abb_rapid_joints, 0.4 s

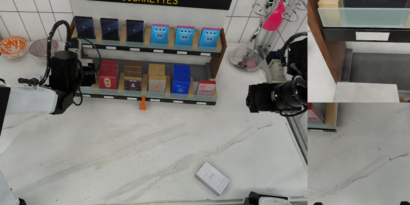R joints -8 63 66 -63 -3 -7, 264 -333 221, 50 -2 -87, -2 -100 1, 70. L joints -18 102 52 27 -14 -6, 484 189 134, 91 -4 -41, -5 -100 -1, 69. Camera -120 3 742, 59 -7 -80, -5 -100 5
T_ROB_R: MoveAbsJ [-7.9,63.1,65.9,-62.6,-3.0,-6.6], vmax, fine, tool0;
T_ROB_R: g_MoveTo 69.6;
T_ROB_L: MoveAbsJ [-17.9,102.1,51.5,27.0,-14.3,-5.6], vmax, fine, tool0;
T_ROB_L: g_MoveTo 69.1;

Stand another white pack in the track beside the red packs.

T_ROB_R: g_MoveTo 69.7;
T_ROB_L: MoveAbsJ [-11.2,96.2,73.6,-23.3,-13.5,-13.6], vmax, fine, tool0;
T_ROB_L: g_MoveTo 70.4;
